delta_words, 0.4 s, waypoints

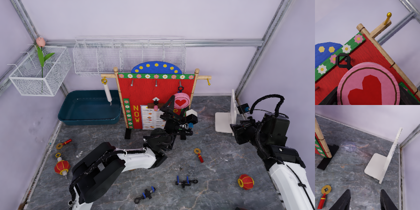R 344 570 402, -10 55 83, 94 -21 25, 39. L 100 503 463, 33 -39 86, 76 64 0, 77. Camera 817, 1 75 67, 100 -2 0

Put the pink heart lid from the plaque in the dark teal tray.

R left 3 near 1 ccw 1 open 1 L left 4 up 5 near 22 cw 2 tipright 2 close 13
